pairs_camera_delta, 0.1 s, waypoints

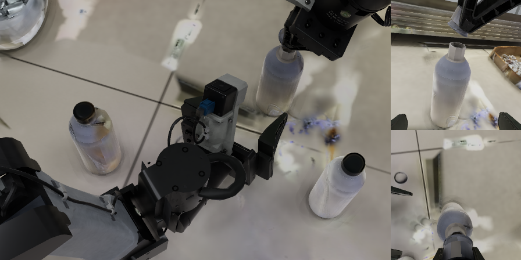R 125 -120 677, -32 17 93, 45 -84 31, 26. L 76 -29 716, 59 -68 44, 81 43 -40, 85. Camera 751, 0 -42 -91

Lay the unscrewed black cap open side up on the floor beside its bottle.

R: position x=-1 y=+2 z=-17 rotation rx=+3.0 ry=-8.6 rz=+9.5 grip=-26 | L: position x=+0 y=-8 z=-29 rotation rx=-8.5 ry=+13.0 rz=-1.1 grip=+1
